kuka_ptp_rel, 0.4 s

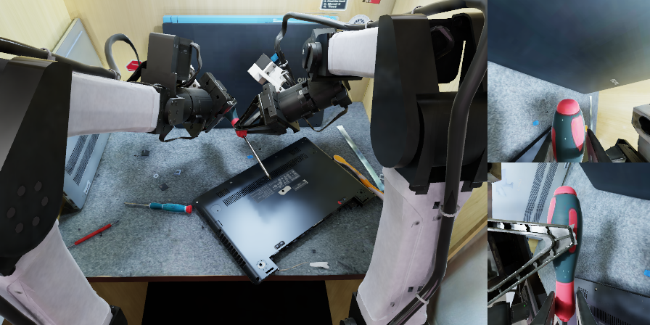R joints 4 111 79 -47 -55 -13, 377 -19 129, 6 83 -56, 40 -54 -74, 18. L joints -14 95 54 4 20 -52, 425 14 136, 65 -51 -57, 16 -63 76, 30. Camera -91 -4 574, 65 -2 -76, -2 -100 1

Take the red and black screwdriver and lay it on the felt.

R: PTP_REL {A1 0.07, A2 0.29, A3 0.44, A4 -0.31, A5 -0.27, A6 -0.05}
R: GRIP(55.2)
L: PTP_REL {A1 0.00, A2 0.03, A3 -0.16, A4 0.15, A5 0.18, A6 -0.08}
L: GRIP(0.0)
